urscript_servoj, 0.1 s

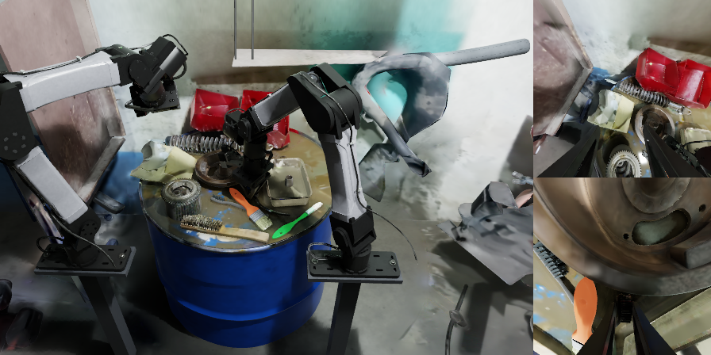R joints 44 108 66 -41 0 -11, 248 -62 16, 6 9 -99, 81 -58 0, 22. L joints -42 76 73 -54 -34 -49, 307 169 250, 70 14 -70, 27 -96 8, 59. Camera -614 -133 790, 77 3 -64, 3 -100 0
servoj([0.7646, 1.8906, 1.1523, -0.7132, -0.0050, -0.1875]) # right
rq_move(193) # right
servoj([-0.7268, 1.3347, 1.2808, -0.9489, -0.5955, -0.8603]) # left
rq_move(92) # left

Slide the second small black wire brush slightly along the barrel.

servoj([0.7624, 1.8913, 1.1659, -0.7163, -0.0062, -0.1896]) # right
rq_move(168) # right
rq_move(90) # left
